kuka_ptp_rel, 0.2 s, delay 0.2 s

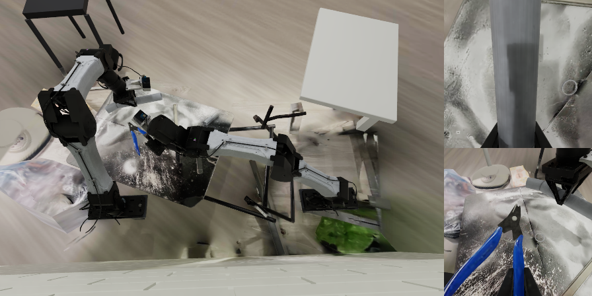R joints 75 147 141 -27 13 12, 216 259 169, 43 73 -53, 84 -54 -5, 12. L joints -1 122 104 -72 13 79, 413 358 87, 1 -22 -98, -99 -17 3, 30. Camera -142 20 873, 39 -2 -92, -4 -100 1

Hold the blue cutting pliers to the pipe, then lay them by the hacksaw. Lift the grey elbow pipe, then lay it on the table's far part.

R: PTP_REL {A1 0.17, A2 1.49, A3 0.16, A4 -4.29, A5 -0.21, A6 0.16}
R: GRIP(0.0)
L: PTP_REL {A1 0.03, A2 0.14, A3 0.43, A4 -0.14, A5 0.00, A6 -0.01}
L: GRIP(17.1)
